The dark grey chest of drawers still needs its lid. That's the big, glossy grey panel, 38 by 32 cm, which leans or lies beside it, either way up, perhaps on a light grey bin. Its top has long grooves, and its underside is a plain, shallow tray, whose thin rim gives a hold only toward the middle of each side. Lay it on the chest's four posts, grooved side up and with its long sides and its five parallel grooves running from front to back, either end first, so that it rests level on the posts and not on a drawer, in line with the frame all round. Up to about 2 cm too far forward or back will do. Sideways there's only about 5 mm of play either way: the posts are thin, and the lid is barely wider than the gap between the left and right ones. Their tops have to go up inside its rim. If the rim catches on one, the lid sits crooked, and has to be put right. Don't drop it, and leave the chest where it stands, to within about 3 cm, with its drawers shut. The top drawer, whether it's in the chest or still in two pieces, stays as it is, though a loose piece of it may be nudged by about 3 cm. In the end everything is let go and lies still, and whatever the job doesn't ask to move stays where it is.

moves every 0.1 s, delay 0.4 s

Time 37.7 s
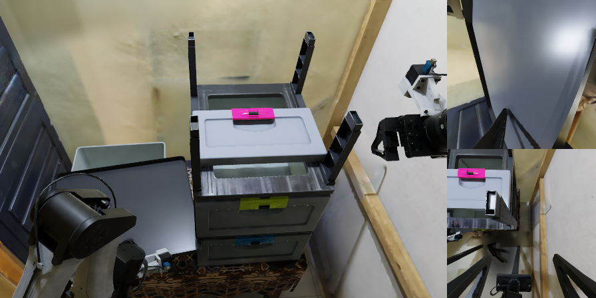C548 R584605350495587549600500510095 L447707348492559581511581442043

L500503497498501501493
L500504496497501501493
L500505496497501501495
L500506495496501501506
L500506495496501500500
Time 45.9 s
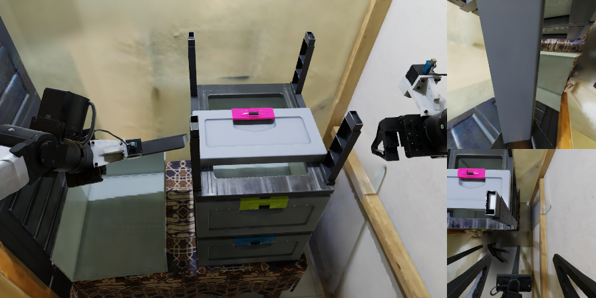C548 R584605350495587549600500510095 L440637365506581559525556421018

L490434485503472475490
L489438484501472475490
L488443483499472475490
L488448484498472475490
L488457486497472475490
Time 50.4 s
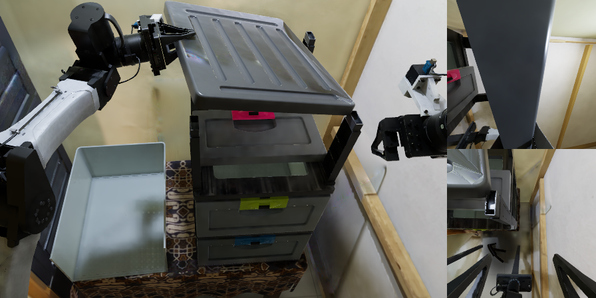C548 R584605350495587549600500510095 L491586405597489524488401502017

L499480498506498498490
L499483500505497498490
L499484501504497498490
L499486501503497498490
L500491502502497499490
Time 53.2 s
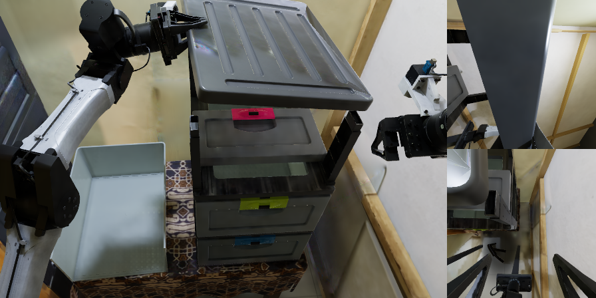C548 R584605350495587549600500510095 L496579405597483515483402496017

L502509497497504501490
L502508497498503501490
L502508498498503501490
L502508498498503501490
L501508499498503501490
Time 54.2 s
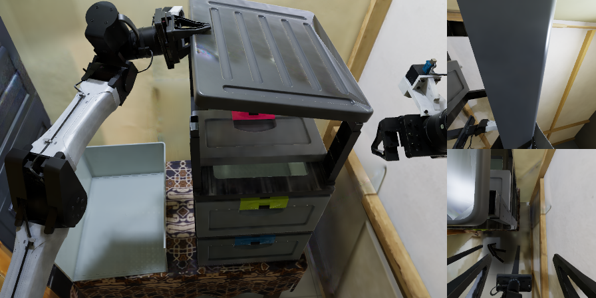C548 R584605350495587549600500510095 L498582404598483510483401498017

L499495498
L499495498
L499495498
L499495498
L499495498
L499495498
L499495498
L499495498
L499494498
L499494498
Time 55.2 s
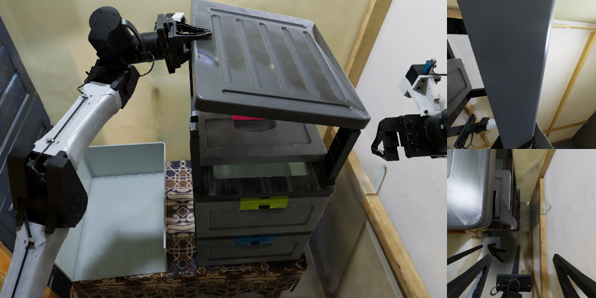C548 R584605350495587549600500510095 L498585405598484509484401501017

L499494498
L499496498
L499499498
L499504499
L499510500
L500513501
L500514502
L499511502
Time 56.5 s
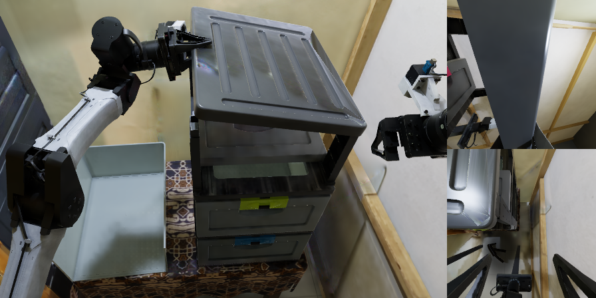C548 R584605350495587549600500510095 L498590404598484509484401501017

L496514501
L496517502
L496519502
L497522502
L497523503
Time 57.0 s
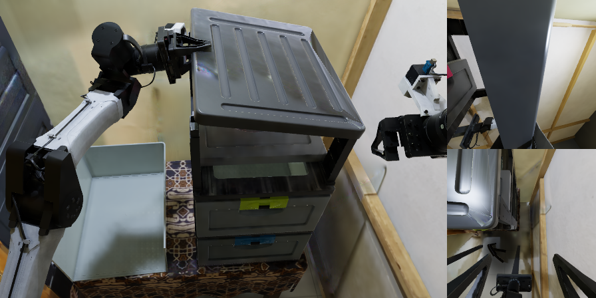C548 R584605350495587549600500510095 L498591404598483509483401499018

L498523503
L499522503498501503500
L499522503498501503500
L499521503498501503500
L499521504498502503500
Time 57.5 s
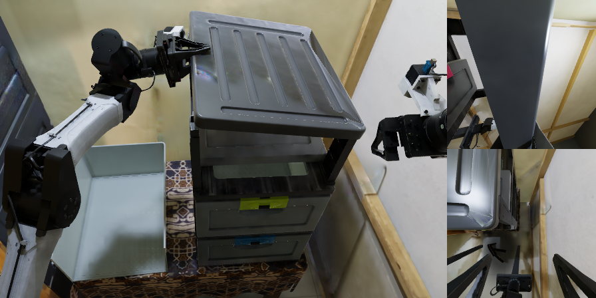C548 R584605350495587549600500510095 L498592403598482509482402498018

L499520504498502503500
L499520504498502503500
L499520504498502503500
L499520504498502503500
L500519504498502503500
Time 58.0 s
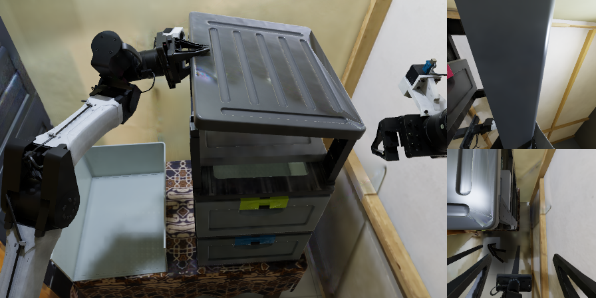C548 R584605350495587549600500510095 L498593403598481510481402498018

L500518504498501503500
L500517505498500502500
L500515505
L500513505
L500509505
L500505505
L500501504
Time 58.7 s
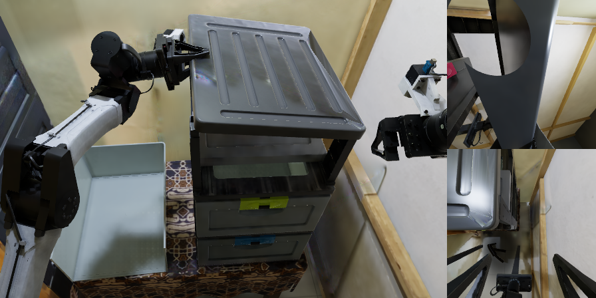C548 R584605350495587549600500510095 L497595402598483507483401498018

L500499503
L500498503
L500498502
L500498502
L500498502
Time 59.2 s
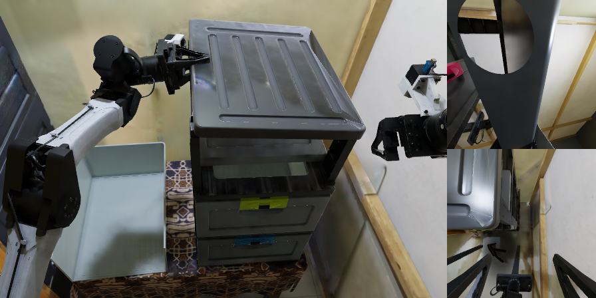C548 R584605350495587549600500510095 L497598403599484507485401498018

L500497502
L500497502
L500497501
L500497501
L500497500
L500497500
L500498500
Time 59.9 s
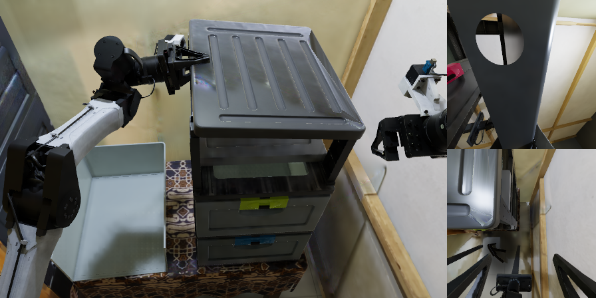C548 R584605350495587549600500510095 L497598403598484508484401498018

L500498499
L500498499
L500498499
L499498499
L498500498500502500500
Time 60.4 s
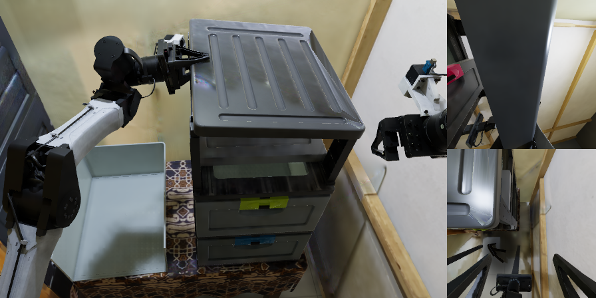C548 R584605350495587549600500510095 L497598404598484509484401499018

L498501498
L498503498
L498505498
L498509498
L498513499
L498517499
L499520499
L499523500
L499525500
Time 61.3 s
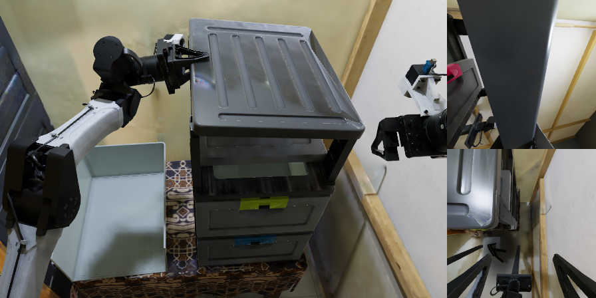C548 R584605350495587549600500510095 L497598404598483509483401499018

L499524499500502502500
L499524499500502503500
L499521499500502503500
L499518499500503503500
L500516499500503503500
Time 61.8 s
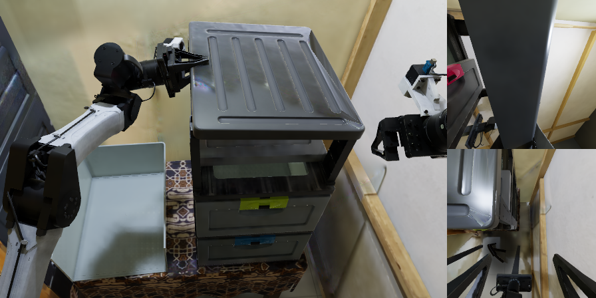C548 R584605350495587549600500510095 L497600404598482509482402499018

L500515498500503502500
L500515498500503502500
L500515498500503502500
L500513498500503503500
L500511498500502503500
L500508497500502502500
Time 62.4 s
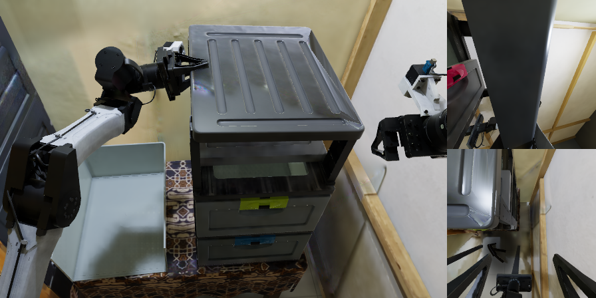C548 R584605350495587549600500510095 L497602404598482510482402499018

L500505498
L500504498
L500503499
L500503499
L500503499
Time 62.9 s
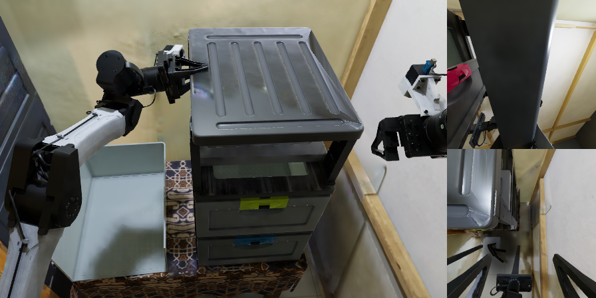C548 R584605350495587549600500510095 L497605404598483509483402499018

L500503499
L500503499
L500503499
L500503499
L500503499
L500503499
L500503499500501502540
L500503499500501502540
L500497501499499501527
L500489502501497501506
L496488501501497501500
L491486499502497502500
L476482495502498503500
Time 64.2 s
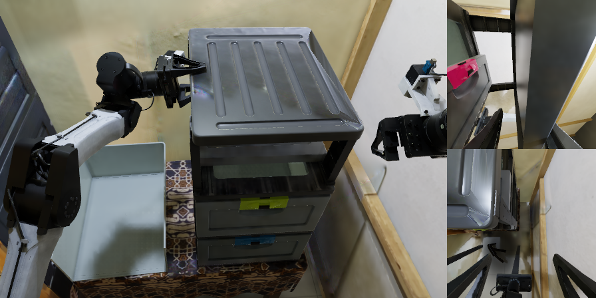C548 R584605350495587549600500510095 L496609403599487505487401501058

L463482492502498504500
L453481490502498504500
L451480487503498504500
L455478482504499504500
L460476478505501504500
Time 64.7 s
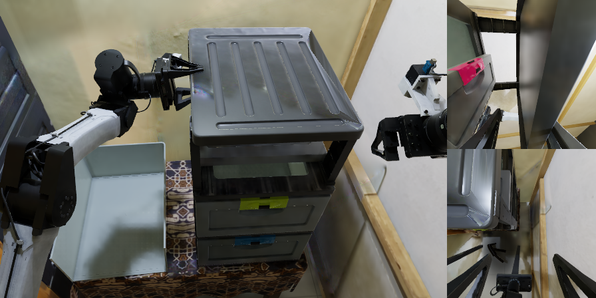C548 R584605350495587549600500510095 L493611403599491506491400503063

L470475479505501503500
L478476482505501503500
L490480487504501502500
L498483491504500501500
L502485494503500500500
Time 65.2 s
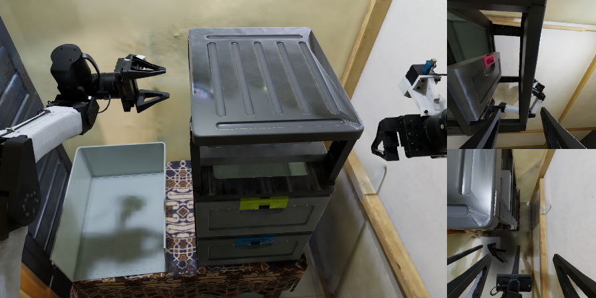C548 R584605350495587549600500510095 L473611399600498508497400505063

L503485496503499500500
L502483496504499499500
L502482497504499499500
L502482496504499499500
L502485497503499500500
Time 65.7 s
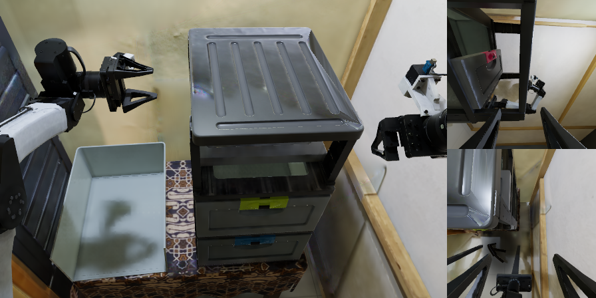C548 R584605350495587549600500510095 L468609396600500507499400504063

L502489498
L501496501
L501502503
L500503504
L500503504
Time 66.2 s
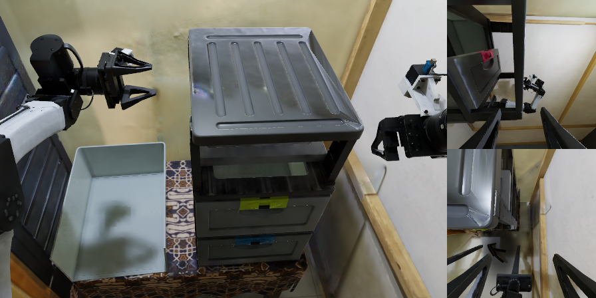C548 R584605350495587549600500510095 L468605395600499507499400501063

L500502503
L500502503
L500502502
L500502502
L500503501
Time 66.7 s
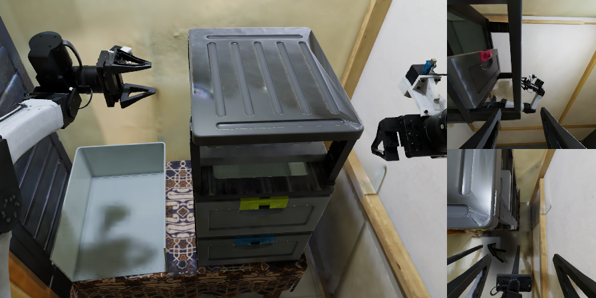C548 R584605350495587549600500510095 L468604395600499508499400501063

L500503501
L500504501
L500503501
L500503501
L500503501
L500503501
L500503501
L500503501
L500503501
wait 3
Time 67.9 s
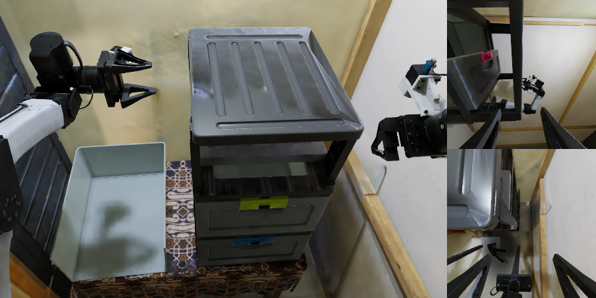C548 R584605350495587549600500510095 L468605395600499508499400501063

done
